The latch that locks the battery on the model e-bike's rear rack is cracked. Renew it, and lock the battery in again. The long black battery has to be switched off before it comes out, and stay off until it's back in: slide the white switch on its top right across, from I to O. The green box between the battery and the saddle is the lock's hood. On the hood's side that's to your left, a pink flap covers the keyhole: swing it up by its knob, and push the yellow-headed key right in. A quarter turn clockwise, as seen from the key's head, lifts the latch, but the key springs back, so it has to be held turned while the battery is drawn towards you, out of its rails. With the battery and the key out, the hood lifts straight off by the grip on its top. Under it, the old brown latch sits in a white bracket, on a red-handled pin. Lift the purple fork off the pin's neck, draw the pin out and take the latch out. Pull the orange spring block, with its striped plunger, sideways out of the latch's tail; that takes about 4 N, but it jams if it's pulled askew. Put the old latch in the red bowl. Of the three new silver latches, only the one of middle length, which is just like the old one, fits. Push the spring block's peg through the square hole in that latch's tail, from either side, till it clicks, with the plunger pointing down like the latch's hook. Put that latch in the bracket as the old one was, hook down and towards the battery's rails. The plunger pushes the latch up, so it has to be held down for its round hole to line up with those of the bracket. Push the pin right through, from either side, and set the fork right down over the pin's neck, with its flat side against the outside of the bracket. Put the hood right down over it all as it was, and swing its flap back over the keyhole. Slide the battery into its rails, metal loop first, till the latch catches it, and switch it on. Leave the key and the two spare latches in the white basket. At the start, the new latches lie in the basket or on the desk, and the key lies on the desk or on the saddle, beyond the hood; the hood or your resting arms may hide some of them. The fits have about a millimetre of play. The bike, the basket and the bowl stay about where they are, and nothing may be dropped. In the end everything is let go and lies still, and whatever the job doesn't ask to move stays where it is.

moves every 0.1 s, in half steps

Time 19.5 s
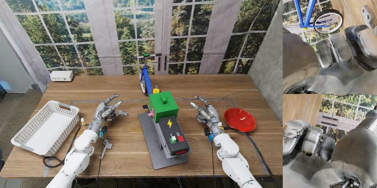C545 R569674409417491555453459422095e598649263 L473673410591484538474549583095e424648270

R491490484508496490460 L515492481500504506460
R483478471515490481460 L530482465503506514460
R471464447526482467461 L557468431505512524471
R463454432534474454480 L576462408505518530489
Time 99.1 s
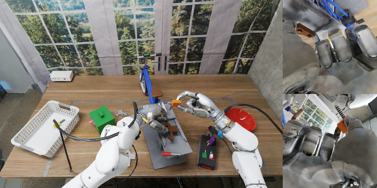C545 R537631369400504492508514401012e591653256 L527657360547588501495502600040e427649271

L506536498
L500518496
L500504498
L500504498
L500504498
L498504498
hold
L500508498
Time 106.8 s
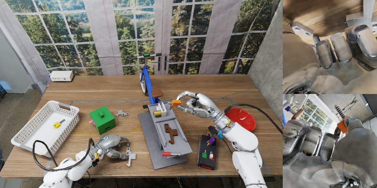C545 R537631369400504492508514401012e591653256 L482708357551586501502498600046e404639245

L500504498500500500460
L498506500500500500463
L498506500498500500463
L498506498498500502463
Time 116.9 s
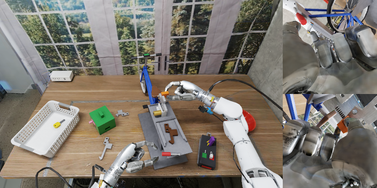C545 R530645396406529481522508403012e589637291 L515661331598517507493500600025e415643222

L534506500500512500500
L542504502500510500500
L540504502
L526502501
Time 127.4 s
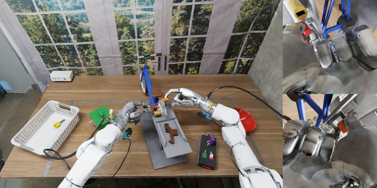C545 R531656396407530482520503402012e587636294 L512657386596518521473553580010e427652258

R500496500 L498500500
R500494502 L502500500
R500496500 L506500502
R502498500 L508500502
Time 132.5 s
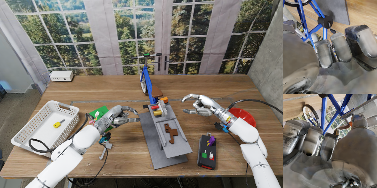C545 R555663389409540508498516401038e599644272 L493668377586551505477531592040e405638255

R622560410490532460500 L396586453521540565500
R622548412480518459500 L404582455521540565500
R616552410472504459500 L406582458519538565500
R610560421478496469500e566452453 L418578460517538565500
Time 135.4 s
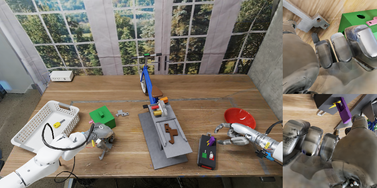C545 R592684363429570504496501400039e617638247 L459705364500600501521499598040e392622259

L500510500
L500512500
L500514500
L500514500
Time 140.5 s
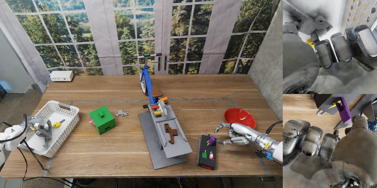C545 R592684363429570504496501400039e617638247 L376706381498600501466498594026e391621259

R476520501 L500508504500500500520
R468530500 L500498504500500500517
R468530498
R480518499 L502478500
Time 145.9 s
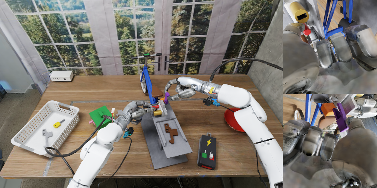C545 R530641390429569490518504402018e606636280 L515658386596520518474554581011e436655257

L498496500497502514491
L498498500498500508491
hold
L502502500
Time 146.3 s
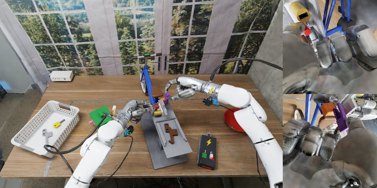C545 R530641390429569490518504402018e606636280 L515657386596524517472553580011e435655260

L506502502
L508502502
L512500503
L500500500
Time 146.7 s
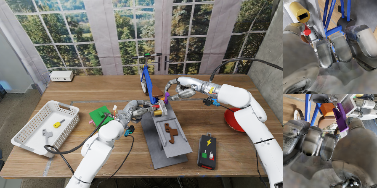C545 R530641390429569490518504402018e606636280 L516657387595525518471553580011e436655260

L500500500
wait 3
R504502502496502504490
R506504504494504506490
R510506506492506508490
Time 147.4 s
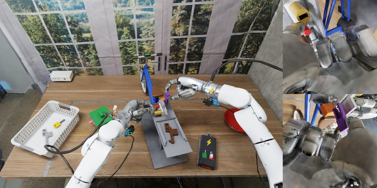C545 R530641391427567490516503401018e605636280 L516657387595524517472553580011e436655260

R510508506490506508490
R506510504492504506490
R502512500496502506490
R500512498498500506490
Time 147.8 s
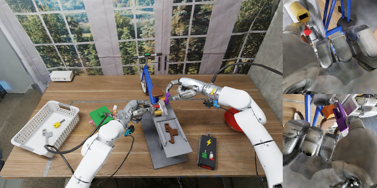C545 R531642391424563489514500401018e605637279 L516657387595524517472553580011e436655260

R500514498
R498512500498500504490
R496512498498500506490
R494512496496500506490
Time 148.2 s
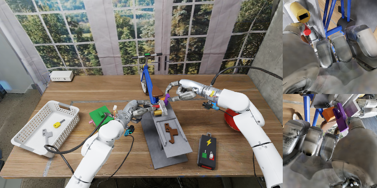C545 R531644391422561489514500401018e604638279 L516657387595524517472553580011e436655260

R494512496496500506490
R496512498
R496514496
R496514494
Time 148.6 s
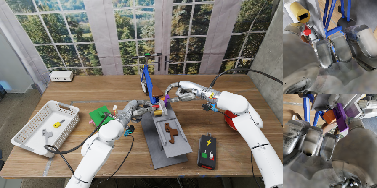C545 R530646391420559489514500401018e603639278 L516657387595524517472553580011e436655260

R496514494
R496518494
R496524496
R496524496
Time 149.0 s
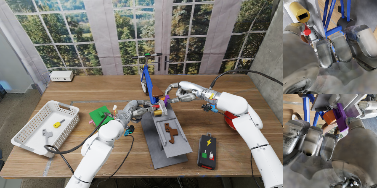C545 R530646391420559489514501401018e603639278 L516657387595524517472553580011e436655260

R496524496
R500500500500500500490
hold
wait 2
R500496500500500492490
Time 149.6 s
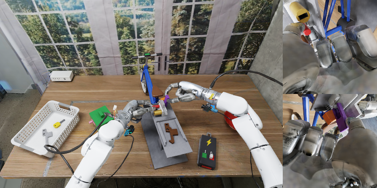C545 R530646391420559489514501401018e603639278 L516657387595524517472553580011e436655260

R498488498501500484490
R498478498503500480490
R498472498505500478490
R498474498505500478490
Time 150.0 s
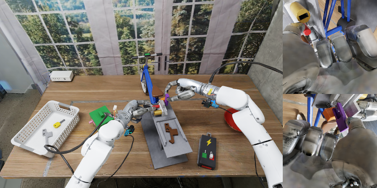C545 R530643391429570490514500401018e605636280 L516657387595524517472553580011e436655260

R496474496505500480490
R496484496501500488490
R498492498
hold
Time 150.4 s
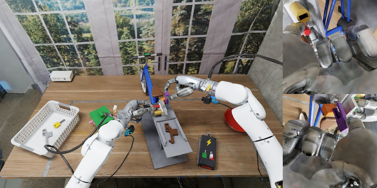C545 R529641391434575491514501401018e606635281 L516657387595524517472553580011e436655260

hold
hold
R504504500498500506490
R506504502499500512490
R506506502499500514490
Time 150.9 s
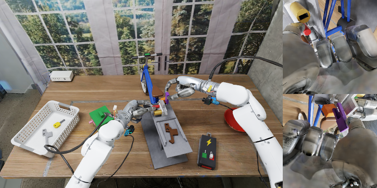C545 R530641391431572491514501401018e606635280 L516657387595524517472553580011e436655260

R506506502497500516490
R504506502497500516490
R506506502497500514490
R502508500498500510490
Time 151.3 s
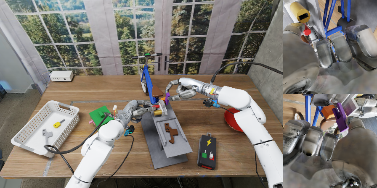C545 R531642391424565489514500401018e605637279 L516657387595524517472553580011e436655260

R500508500498500508490
R498510498498500506490
R500510500498500506490
R498508500500500506490
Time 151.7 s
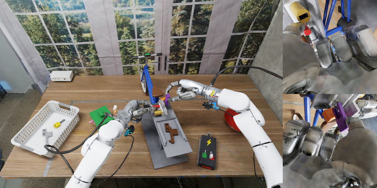C545 R531644391422561488514499401018e604638279 L516657387595524517472553580011e436655260

R496508498500500506490
R494508496498500506490
R494510498498500506490
R494508498
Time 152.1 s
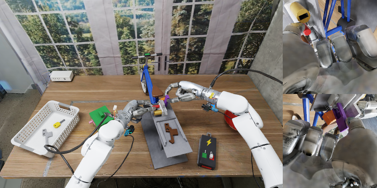C545 R530646391420559488514499401018e603639278 L516657387595524517472553580011e436655260

R494510498
R494510496
R494512496
R494518496
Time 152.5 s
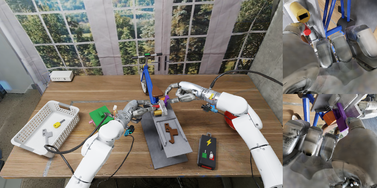C545 R530646391420558489514500401018e603639278 L516657387595524517472553580011e436655260

R494522496
R494524496
R500500500500500500490
hold
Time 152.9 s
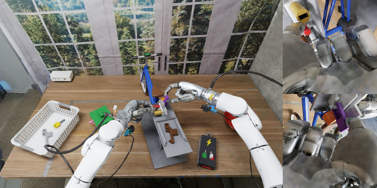C545 R530647391419558489515501401018e602639278 L516657387595524517472553580011e436655260

hold
hold
hold
R498494500502500492490
R498486498503500486490
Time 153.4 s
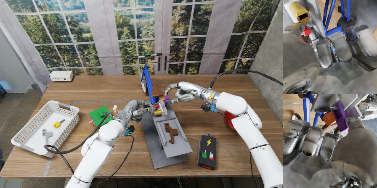C545 R530647391422561489514501401018e603639278 L516657387595524517472553580011e436655260

R496476498505500482490
R496470498505500480490
R494470498505500480490
R494470498505500482490
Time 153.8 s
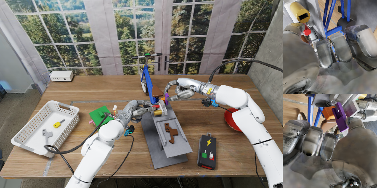C545 R530642391431572491514501401018e605636280 L516657387595524517472553580011e436655260

R496480498504498490490
R496488498
hold
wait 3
R502500498498500506490
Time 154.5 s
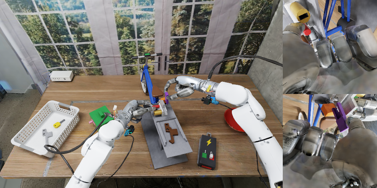C545 R529641391433573491515501401018e606635281 L516657387595524517472553580011e436655260

R504502500497500512490
R508506502497500516490
R508508502497500518490
R508508502497500518490
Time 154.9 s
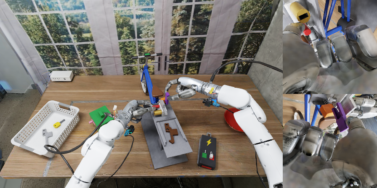C545 R530641390425566489515501401018e605637280 L516657387595524517472553580011e436655260

R508508504495500516490
R506508504497500512490
R502510502498500508490
R500512500
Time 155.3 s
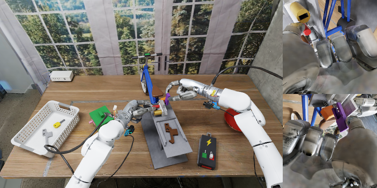C545 R531643391421560488516500401018e604638279 L516657387595524517472553580011e436655260

R498512500498502506490
R496510500498502506490
R496512498498500506490
R496510498
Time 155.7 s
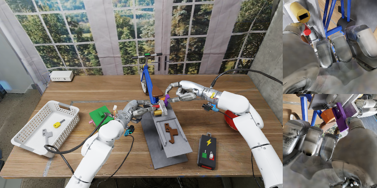C545 R530645391419557487515500401018e603639278 L516657387595524517472553580011e436655260

R494510498498500506490
R494510498
R494512498
R494512496
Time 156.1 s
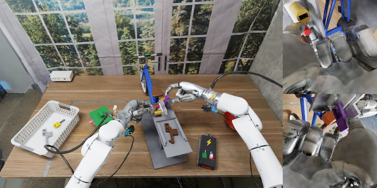C545 R530646391418555488515500401018e602640278 L516657387595524517472553580011e436655260

R494514496
R494516496
R494520496
R494518496
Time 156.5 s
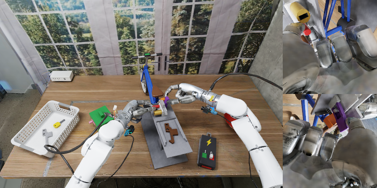C545 R530648391418555488515500401018e602640278 L516657387595524517472553580011e436655260

R494512496
R494510496
R494510496
R494510496
R494510496
R494510496
R494510494
R494510496
R494510494500500496490
R492510494500500492490
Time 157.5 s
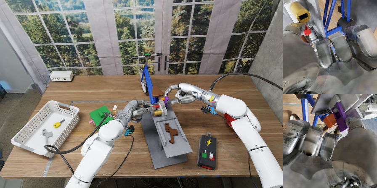C545 R530648391418556488515501401018e602640278 L516657387595524517472553580011e436655260

R492510494500500490490
R492510494501498488490
R490510494501498488490
R492508494500500490490
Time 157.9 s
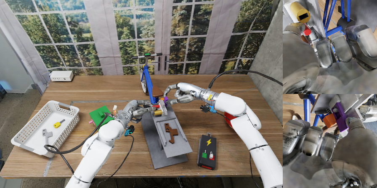C545 R529648391422562489515502401018e603639278 L516657387595524517472553580011e436655260

R494508494500500494490
R494510494
R496510496498498498526
R496510496498498498526
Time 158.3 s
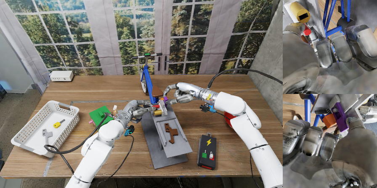C545 R528649390424564489515501401027e603639278 L516657387595524517472553580011e436655260

R496508496498500500520
hold
hold
hold
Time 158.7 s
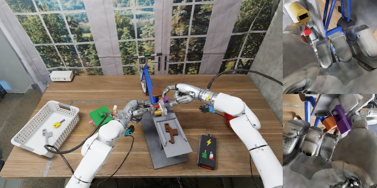C545 R528650390424564489515501401038e603639278 L516657387595524517472553580011e436655260

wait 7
R518484501 L500500500500500500518
R538466504 L500500500500500500518
R562464491500504490500 L500500500500500500512
R577468474499510480500
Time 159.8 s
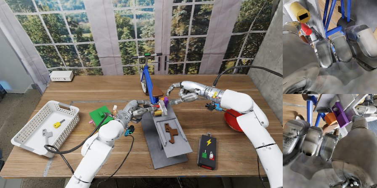C545 R535644388426566489514499401038e607637276 L516657387595524517472553580023e435655260

R563494427500514458500 L476496493
R545518392499514440500 L451494488
R504538372503504434500 L424506504503504522508
R478548373509498435500 L413516520506508540508
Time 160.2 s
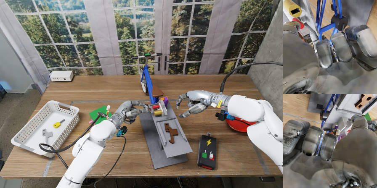C545 R541648369456590495506497400038e619632264 L506659386593532515470550581027e428652261

R475544395510496451500 L412534548511514560505
R484534417506496468500 L421554562511520570500
R500520460503498484500 L439582569508524576500
R501510486 L453596572506524578500
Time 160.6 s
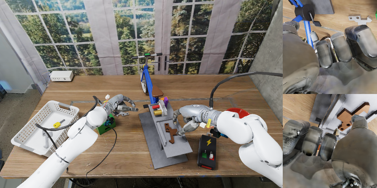C545 R538653355474596497508499400038e623629259 L491672397569572507462528588030e415639277

R506502504 L461602572504524578500
R506500506 L465604572504524576500
R506498506 L463596570502522574500
R506498506 L461592566499520572500
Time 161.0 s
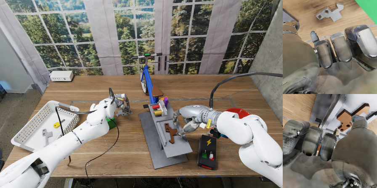C545 R538654355474597497508499400038e623629259 L483692410524597501467507594030e418629296

R506498504 L470564551501516556500
R504498504 L476544539500510540500
L487522521499504520500
L498506508500502506500
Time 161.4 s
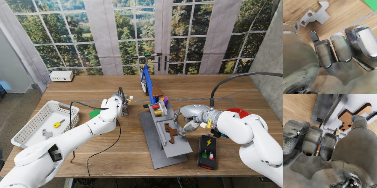C545 R539653356475597498508500400038e623629259 L479701416501600500471500596030e426625305

L502498504
hold
hold
hold
R498506500
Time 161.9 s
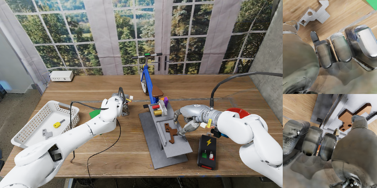C545 R539653356475597498508500400038e623629259 L479700417501600501472500596030e426625305

R498512502
R496516500
R494516500
R494516498
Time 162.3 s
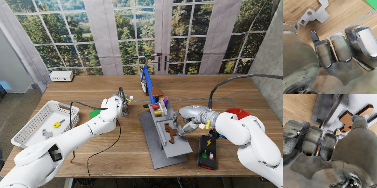C545 R538656356475597498508500400038e623629258 L479700417501600501472499596030e426625305

R494516500
R496516500
R496518498
R498514496
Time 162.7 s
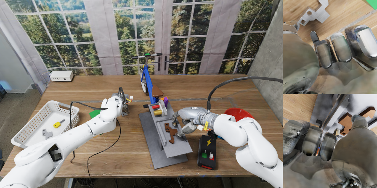C545 R538658357475597498508500400038e622630258 L479700417501600501472499596030e426625305

R498514496
R498516498
R498514498
R498514496
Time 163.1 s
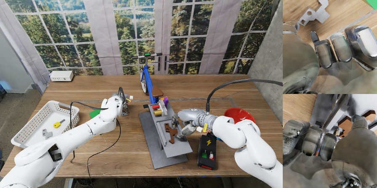C545 R537661356475597498508500400038e622630257 L479700417501600501472499596030e426625305

R498516498
R498516498
R500500500500500500500
R500500500
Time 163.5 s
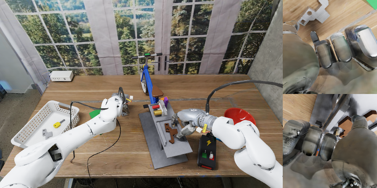C545 R537661357475597499508501400039e622631257 L479700417501600501472499596030e426625305

hold
hold
hold
hold
R500502500500500500460
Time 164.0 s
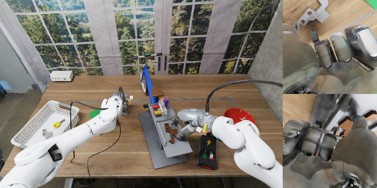C545 R537661357475597499508501400031e622631257 L479700417501600501472499596030e426625305

R500502500500500500460
R500500500500500500479
R500502500500500500479
R500502500500500500479
R500478500
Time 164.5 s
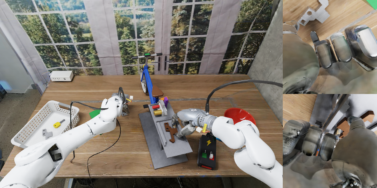C545 R537661357475597498508500400024e622631257 L479700417501600501472499596030e426625305

R500456500
R498460502
R500476506
R500494502
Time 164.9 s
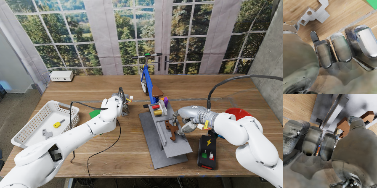C545 R537656357475597498508500400024e622630259 L479700417501600501472499596030e426625305

R500494502
R500496500
R500496500
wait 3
L498506500
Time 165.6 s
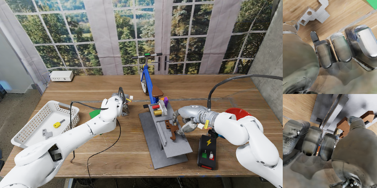C545 R537656357475597499508501400024e622630259 L479700417501600501472499596030e426625305

L498512500
L498516500
L500520496
L500522496
